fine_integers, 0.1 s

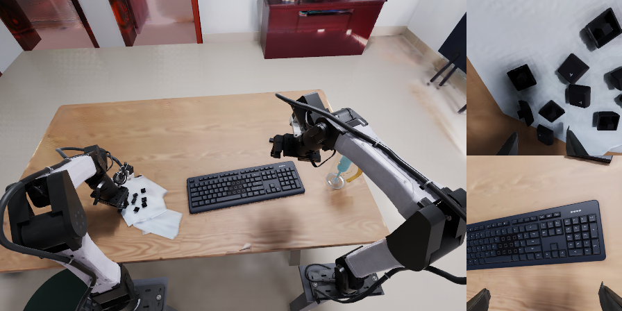R 322 -181 214, 40 21 -89, -3 -97 -23, 91. L 295 389 32, 2 0 -100, -38 -93 -1, 39. Camera -122 11 798, 61 -4 -79, -7 -100 -1
32209,-18055,21372,-28532,1090,-5864,9111,29531,38879,3188,-30748,6066,-367,3858

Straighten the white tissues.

32206,-18059,21382,-28531,1090,-5867,9180,28475,38882,1880,-30943,5962,263,3820
